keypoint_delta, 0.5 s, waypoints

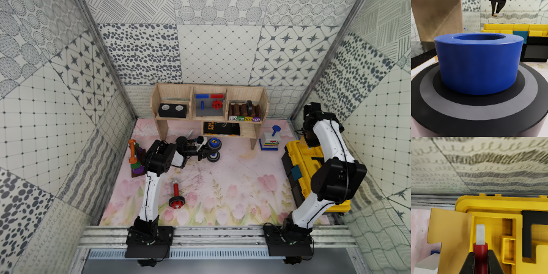R 540 652 490, 55 82 14, 6 13 -99, 14. L 54 788 532, 100 1 6, 6 0 -100, 24. Camera 881, 1 78 62, 100 -1 0

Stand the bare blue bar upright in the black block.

R500500500501502486499498514 L499454500499496524502495476
